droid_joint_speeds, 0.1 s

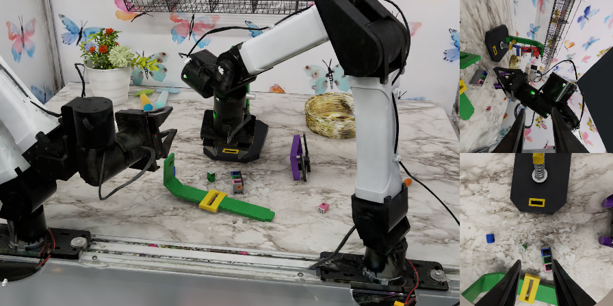R joints 56 101 68 -38 19 53, 252 -13 82, 44 9 -89, 4 -100 -9, 46. L joints -102 60 10 49 -78 -100, 125 76 201, 91 -40 0, 7 15 99, 35. Camera -722 -154 617, 87 12 -48, 14 -99 0

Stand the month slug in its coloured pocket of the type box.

[-0.04, 0.37, 0.61, -0.52, -0.22, 0.61, 0.50, 0.00, 0.00, 0.00, 0.00, 0.00, 0.00, 0.61]
